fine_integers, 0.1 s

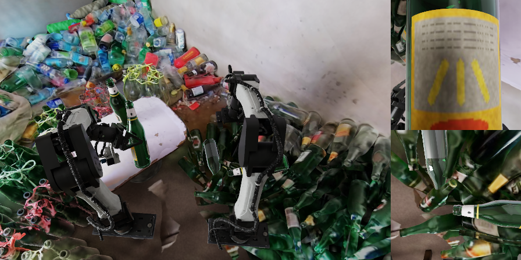R 375 -173 113, -3 -2 -100, 14 -99 2, 94. L 284 196 130, 25 -76 -60, 65 59 -48, 64. Camera -116 -38 853, 53 2 -85, 7 -100 2
37451,-17265,11335,31120,2234,-446,9400,28407,19594,13024,7242,23105,-9867,6389

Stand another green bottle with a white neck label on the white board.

40605,-15447,5648,30066,2403,-766,9400,30146,24395,17613,5679,21421,-8584,2310
